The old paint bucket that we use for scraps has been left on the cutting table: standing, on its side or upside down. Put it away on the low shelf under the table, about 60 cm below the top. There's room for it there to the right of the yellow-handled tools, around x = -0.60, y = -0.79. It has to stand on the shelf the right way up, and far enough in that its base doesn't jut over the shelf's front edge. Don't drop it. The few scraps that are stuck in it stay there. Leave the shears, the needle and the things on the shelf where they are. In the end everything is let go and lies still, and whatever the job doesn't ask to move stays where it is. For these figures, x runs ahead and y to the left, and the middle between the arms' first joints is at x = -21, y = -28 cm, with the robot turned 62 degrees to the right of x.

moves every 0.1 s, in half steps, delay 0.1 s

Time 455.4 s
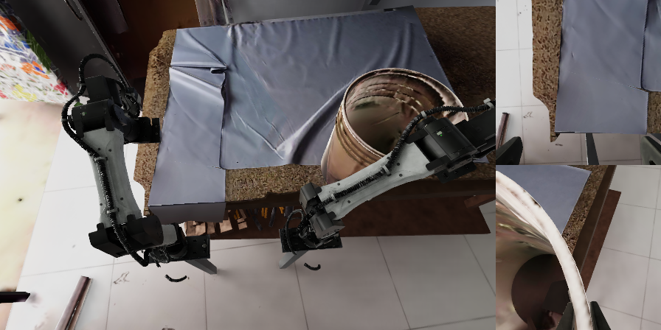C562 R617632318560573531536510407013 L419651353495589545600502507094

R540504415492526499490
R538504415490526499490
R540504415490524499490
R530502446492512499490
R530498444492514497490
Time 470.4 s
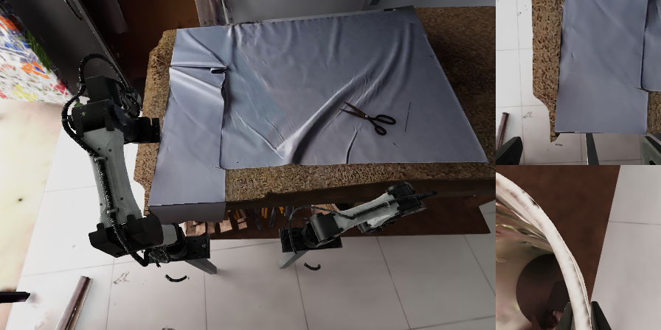C562 R648798329553579531525520405024 L419651353495589545600502507094

R517518483487506489540
R495534452470510496533
R480544441462510501526
R473550438460510505511
R480542441462510505500
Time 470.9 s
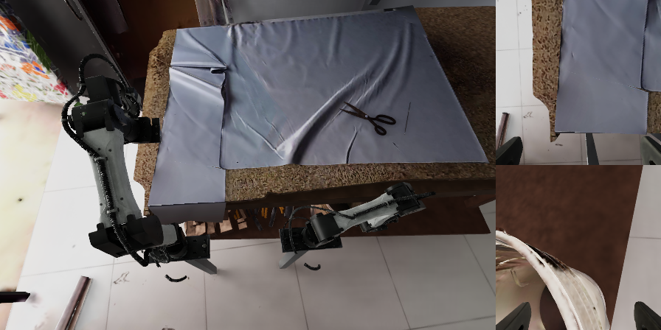C562 R652796334557572539527529408083 L419651353495589545600502507094

R492526448466510500500
R499518454470508500500
R497510458474510500500
R495500464480510499500
R492474469484510499500
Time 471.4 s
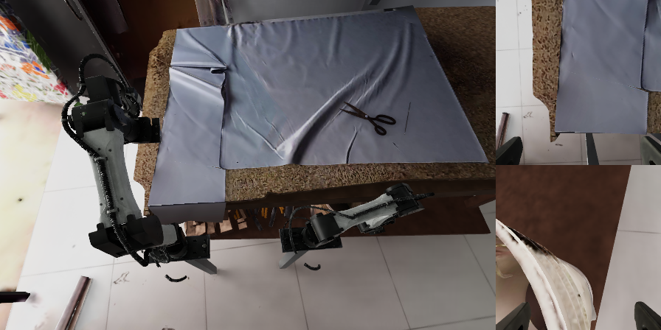C562 R650799330556576532527520406083 L419651353495589545600502507094

R488450473488508499500
R498422478492508495500
R515398483493508488500
R525400464495508484500
R526410440495508484500
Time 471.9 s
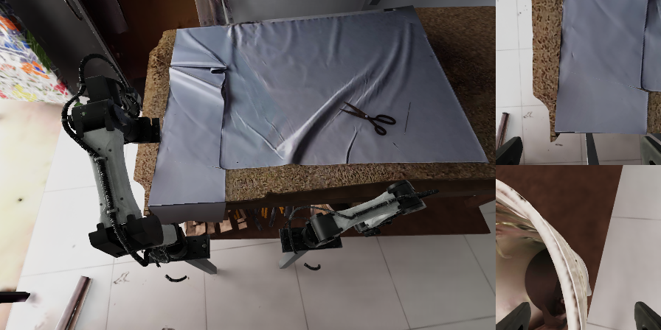C562 R642793327551581529526517405083 L419651353495589545600502507094

R526434442497508486500
R527444426497510486500
R529444424501506486500
R532438419501504482500
R540440437501502480500
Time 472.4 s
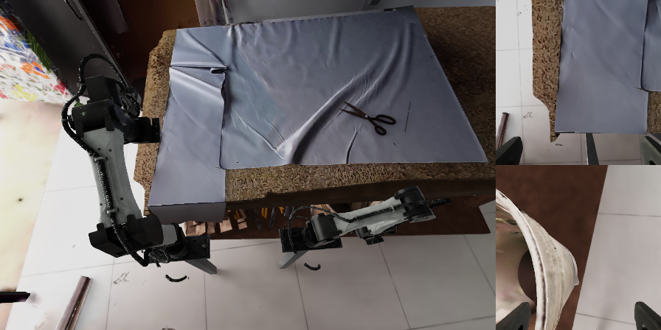C562 R639787313551582525523515404083 L419651353495589545600502507094

R536444447501500480500
R535448455501498482500
R531448454501500484500
R532450449501502484500
R529454458499502486500
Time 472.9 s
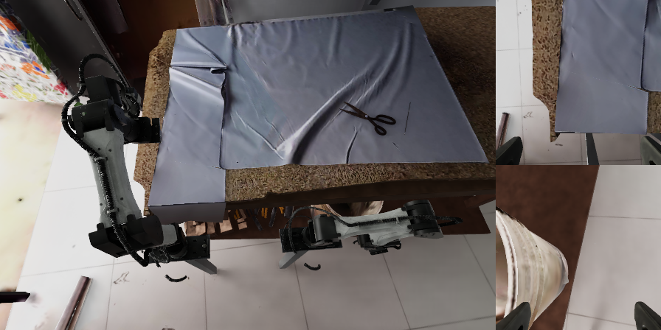C562 R640784304553581526523516404083 L419651353495589545600502507094

R524458466499500488500
R522462470499500490500
R520466476499502490500
R518468475499504492500
R516468475500504494500
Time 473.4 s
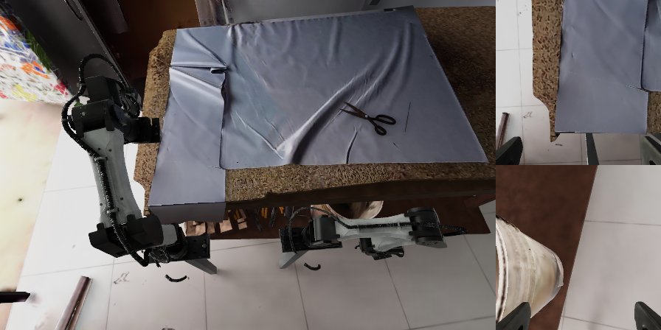C562 R641782300555579527525515404083 L419651353495589545600502507094

R518468469500504494500
R518468469498504494500
R516472475498504494500
R513474483498504494500
R513474485500504496500
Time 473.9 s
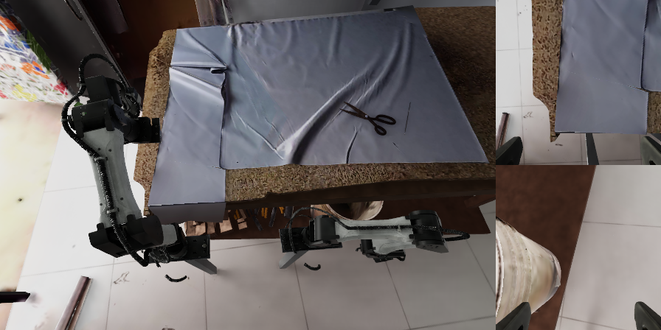C562 R641781298555579527526515404083 L419651353495589545600502507094

R513474485500506496500
R517474485500506494500
R517474485500506494500
R515478485500506494500
R509486489
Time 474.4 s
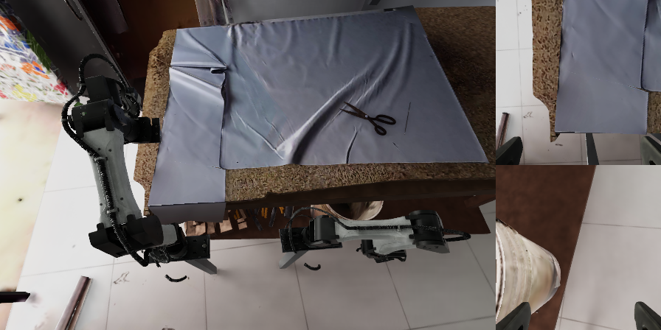C562 R642778297557578527525514404083 L419651353495589545600502507094

R504496496
hold
hold
hold
hold
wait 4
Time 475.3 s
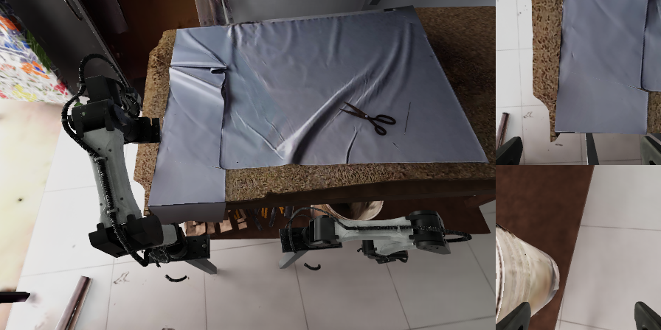C562 R642778296558577526524514404083 L419651353495589545600502507094

hold
hold
hold
hold
hold
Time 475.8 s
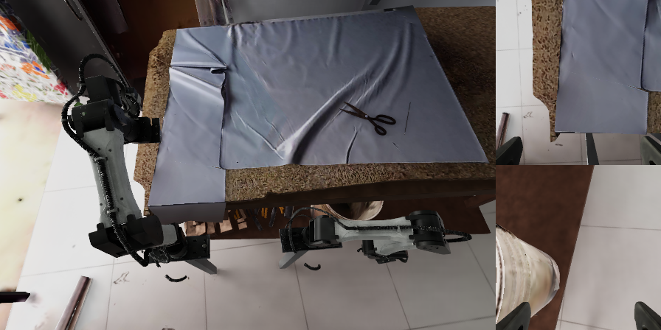C562 R642778296558577526524515404083 L419651353495589545600502507094

done
